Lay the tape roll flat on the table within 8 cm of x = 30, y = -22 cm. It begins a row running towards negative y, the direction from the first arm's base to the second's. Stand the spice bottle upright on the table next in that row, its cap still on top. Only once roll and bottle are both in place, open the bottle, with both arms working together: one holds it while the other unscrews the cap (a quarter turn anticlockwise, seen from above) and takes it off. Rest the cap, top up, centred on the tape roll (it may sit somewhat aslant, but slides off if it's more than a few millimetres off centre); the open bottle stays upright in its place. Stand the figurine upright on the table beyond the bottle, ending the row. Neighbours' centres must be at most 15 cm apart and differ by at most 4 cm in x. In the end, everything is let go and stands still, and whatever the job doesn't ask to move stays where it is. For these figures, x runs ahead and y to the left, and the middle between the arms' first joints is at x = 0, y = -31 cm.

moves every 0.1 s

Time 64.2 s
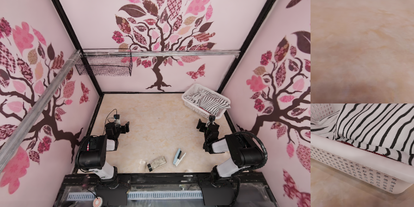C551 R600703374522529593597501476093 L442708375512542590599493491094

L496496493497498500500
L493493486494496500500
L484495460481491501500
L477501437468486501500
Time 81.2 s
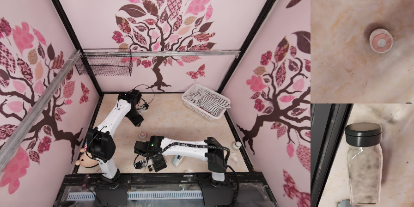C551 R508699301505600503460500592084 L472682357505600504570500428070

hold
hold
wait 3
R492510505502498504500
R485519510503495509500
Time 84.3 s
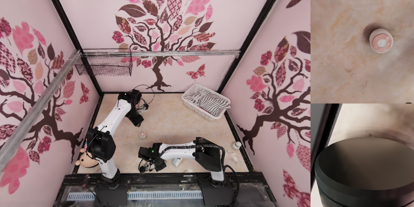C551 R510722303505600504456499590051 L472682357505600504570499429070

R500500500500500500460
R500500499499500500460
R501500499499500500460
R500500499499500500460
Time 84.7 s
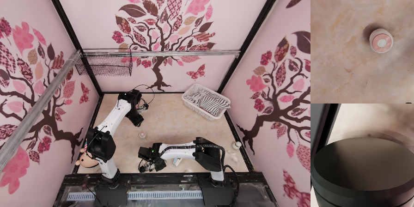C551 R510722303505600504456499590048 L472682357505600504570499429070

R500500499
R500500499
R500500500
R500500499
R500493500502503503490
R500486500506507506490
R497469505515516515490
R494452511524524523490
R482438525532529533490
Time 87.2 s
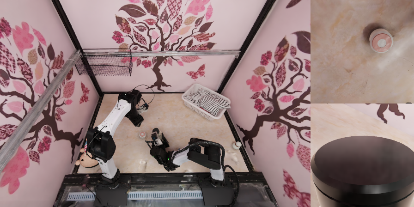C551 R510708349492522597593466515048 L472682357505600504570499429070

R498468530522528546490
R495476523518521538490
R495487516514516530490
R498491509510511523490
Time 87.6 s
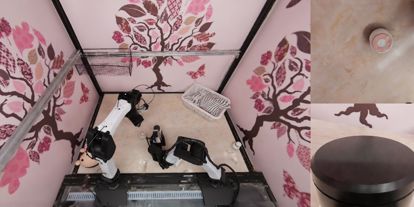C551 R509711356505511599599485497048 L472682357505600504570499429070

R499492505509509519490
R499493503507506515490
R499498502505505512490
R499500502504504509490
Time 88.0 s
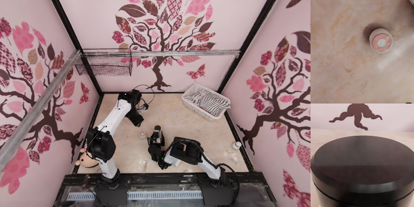C551 R509712357508507599599494492048 L472682357505600504570499429070

R499503501502503506490
R499503501502502504490
R499502500501501503490
R498502500
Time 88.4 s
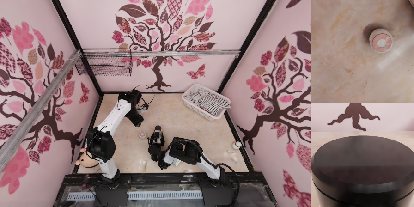C551 R509712357510506599600497490048 L472682357505600504570499429070

R498502500
R498502500501501501514 L508497500
R498502501 L517494499
R498502500500500501515 L538494499500499500500
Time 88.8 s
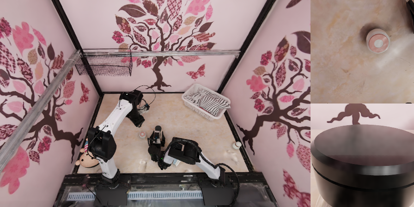C551 R509714357510506599599495490060 L475683357504600502570498428070

R498496500 L555493500502496500500
R498491499502501505500 L564495500502495500500
R499492497502502506500 L564498498501493500500
R499494494502502506500 L555498500501494500500
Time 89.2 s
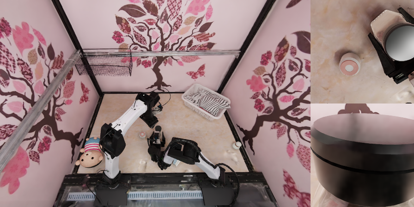C551 R509715357510507599599495490062 L497683355505600502569498427070

R500498492502502505500 L549498502502496500500
R499500490502501503500 L534496503503497500500
R497502489 L524495505503498499500
R499502491 L510494504503498500500
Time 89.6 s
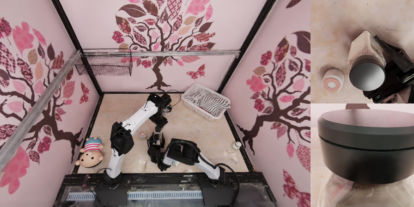C551 R508716355509506599600496491062 L509685354505600502569498427070

R501500494 L504493505503498500500
R501497497501502503500 L501494504
R501497497501502503500 L501494504
R501497497 L501494505
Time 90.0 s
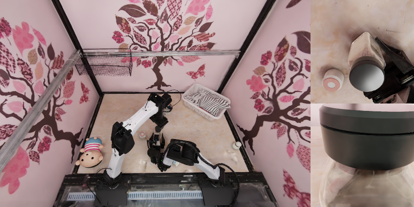C551 R508716354510506599600497491062 L509684355504600502570499428070

R501497497 L501494505
R501497498 L501495504
R500497499 L500497502
R500498499
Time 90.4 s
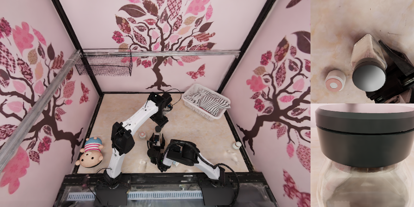C551 R509716354511506599599498489062 L510683356505600504570500429070

R500498500
hold
hold
hold
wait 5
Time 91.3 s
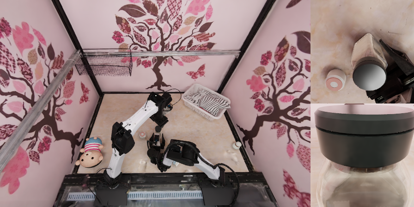C551 R509716354511506599599498489062 L509683356504600504570500429070

R500499500500499500460
R500498500500499500460
R499499500500499500460
R500499500500499500460
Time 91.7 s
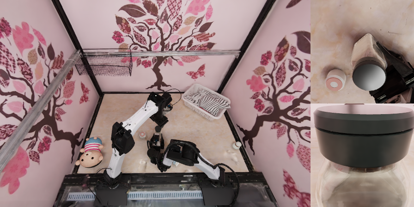C551 R509716354511506599599498489048 L509683356504600504570500429070

R500499500500499500460
hold
hold
hold
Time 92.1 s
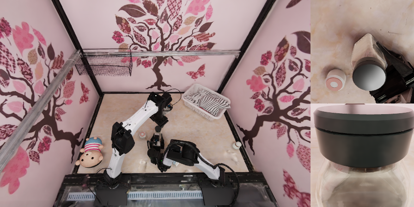C551 R509716354510506599599498490048 L509683356504600504570500429070

hold
hold
hold
L507507503
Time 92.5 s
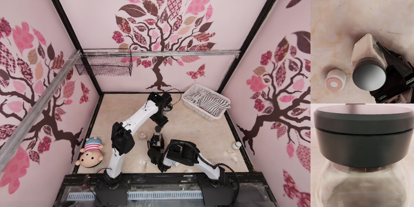C551 R509716354510506599599498490048 L509683356504600504570500429070

L514515505499500501500
L511526503498500502500
L506533498497500503500
L500531496497500503500
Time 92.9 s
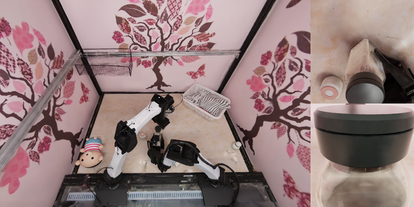C551 R509716354510506599599498490048 L512690356501600501570500428070

L498528497
L497521496499500501500
L495519494498500502500
L496509495
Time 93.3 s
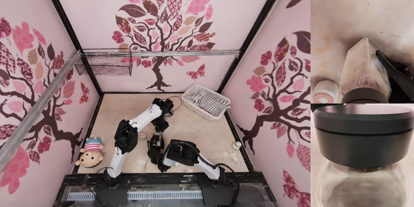C551 R509716354510506599599498490048 L511698354499600498570499428070

L498502497
L499500498
L498500497
L498500497
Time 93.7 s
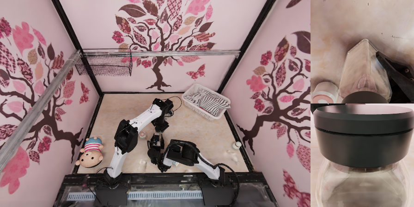C551 R509716354510506599599498490048 L511699355499600498570499428070

L497500497
L498497497
L499495499
L500494499
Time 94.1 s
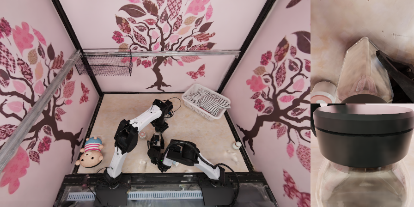C551 R509716354510506599599498490048 L510700354498600497570499428070

L500493500
L500496500
hold
hold
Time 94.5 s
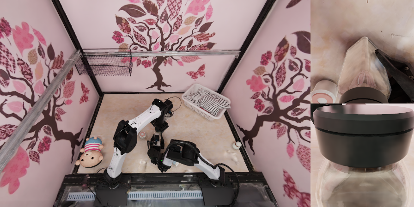C551 R509716354510506599599498490048 L510698354499600498570499428070

hold
L500501500500500501460
L500501500500500501460
L500501500500500500460
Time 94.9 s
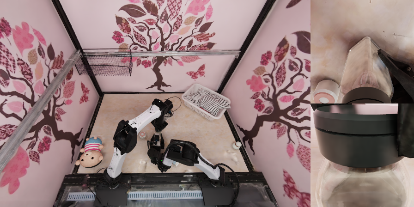C551 R509716354510506599599498490048 L510698354498600499570501428045

L501501498499500500460
L501501498499500500460
L501501499499500500460
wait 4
L500501499499490500490
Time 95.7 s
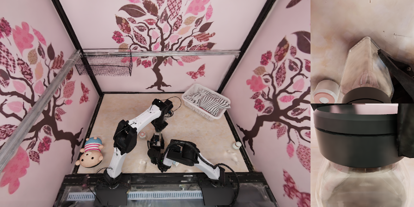C551 R509716354510506599599498490048 L510698354498600499570501429045

L500501499499480500490
L500501499500461500490
L500501499500446500490
L500501499499433500490
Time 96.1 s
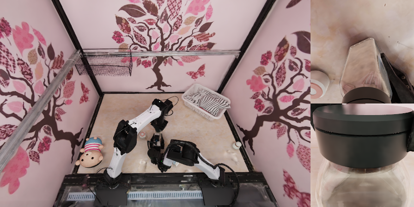C551 R509716354510506599600499490048 L510698354498600499590501456045

L500501499499426500490
L500501499499422500490
L501501499499421499490
L501501499499425499490
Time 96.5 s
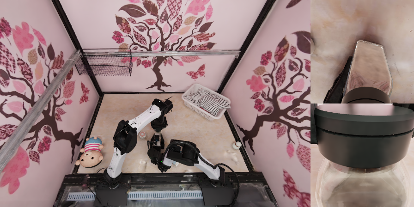C551 R509716354510506599599498490048 L509698354498600500596502527045

L502501499499430499490
L502501499499444499490
L502501499499456499490
R498499500 L502500499499472499490
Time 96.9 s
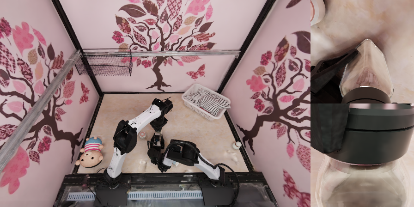C551 R509716354511506599599498489048 L508698354497600500570502572045

R498499500 L502500500499483499490
R498499500 L502496500499491499490
L503492500499495499490
L503486500
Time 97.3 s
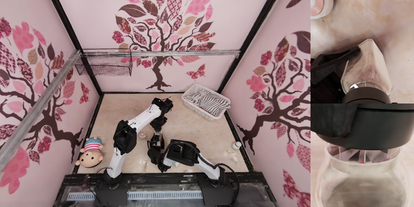C551 R509716354511506599599497489048 L508695354497600500562502579045

L503484500
L503486500
L500490498
L497498497496500502490
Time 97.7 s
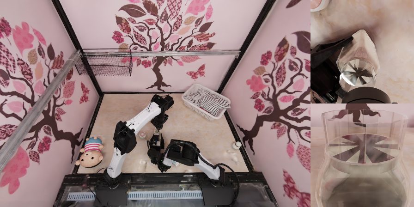C551 R509716354509506599600496491048 L510688355501600502561498579045

L496504497496500503490
L497507498496500503490
L498507499497500502490
L498507500497500502490
